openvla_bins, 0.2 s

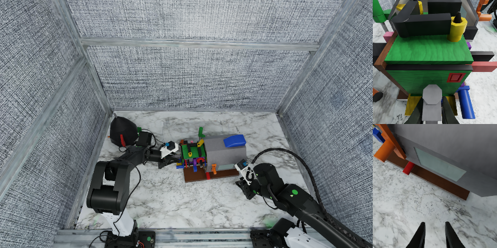R 236 253 789, -39 9 92, 81 -44 39, 26. L -45 168 876, 88 19 43, 14 77 -63, 22. Camera 900, 3 -63 -78

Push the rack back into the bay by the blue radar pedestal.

128 128 128 128 128 128 73 134 128 129 128 128 128 49
